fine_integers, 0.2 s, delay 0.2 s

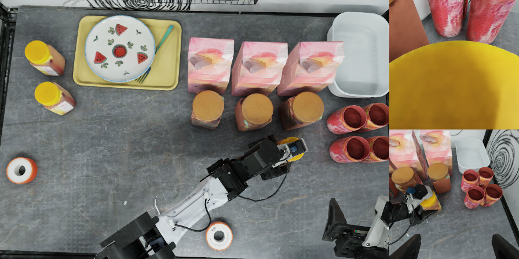R 222 -327 246, 78 -8 -62, -10 -99 -1, 89. L 351 -249 36, 31 -76 -57, -92 -38 0, 55. Camera 277 3 865, 15 -1 -99, 2 -100 1
22232,-32700,24580,27873,-1479,13520,8867,35065,-24891,3604,20027,-13318,10394,5496

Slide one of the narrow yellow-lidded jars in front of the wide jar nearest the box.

22233,-32700,24565,27887,-1497,13503,9000,35770,-27384,4068,20130,-12866,10831,5340
